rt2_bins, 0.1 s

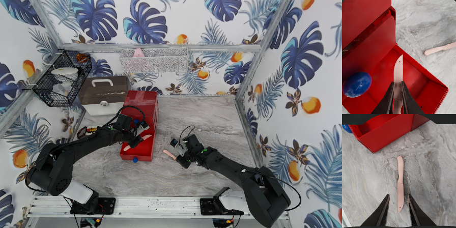R 223 -110 68, 30 45 -84, 81 -59 -2, 38. L 321 108 91, 34 -45 -83, -79 -61 1, 17. Camera -120 -64 872, 63 0 -78, 0 -100 0

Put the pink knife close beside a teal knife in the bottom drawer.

0 131 132 122 127 129 128 152 128 128 122 128 128 128 255
